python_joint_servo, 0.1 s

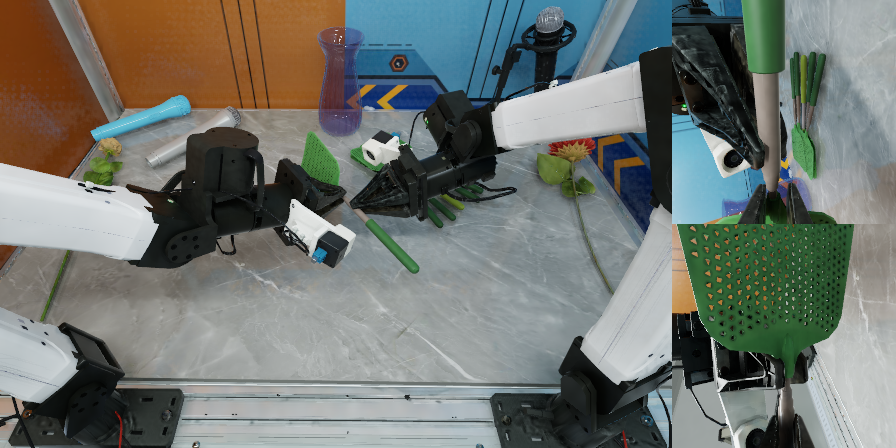R joints 22 100 60 -32 -76 16, 242 -31 155, -29 93 -23, 12 -20 -97, 9. L joints -45 77 30 27 11 94, 262 4 153, 53 -79 -32, -18 27 -95, 13. Camera -157 -1 541, 68 1 -73, 1 -100 0
right.servo_j([0.375, 1.745, 1.051, -0.553, -1.327, 0.286])
right.gripper.move(0.009)
left.servo_j([-0.780, 1.343, 0.523, 0.475, 0.199, 1.645])
left.gripper.move(0.013)

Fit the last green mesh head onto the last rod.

right.servo_j([0.378, 1.743, 1.047, -0.551, -1.329, 0.289])
right.gripper.move(0.000)
left.servo_j([-0.781, 1.346, 0.521, 0.487, 0.200, 1.639])
left.gripper.move(0.024)
